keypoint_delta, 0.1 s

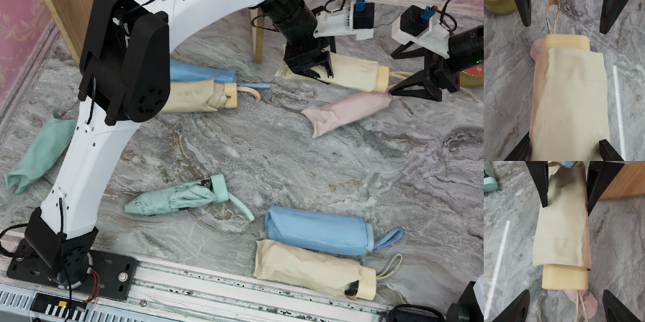R 271 562 477, -68 70 19, 19 -8 98, 71. L 158 577 502, 61 78 -13, -19 -2 -98, 52. Camera 706, 1 88 47, 100 -1 0

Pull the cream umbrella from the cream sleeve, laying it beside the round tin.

R490516504499497497498500497 L500500500507501540492499461
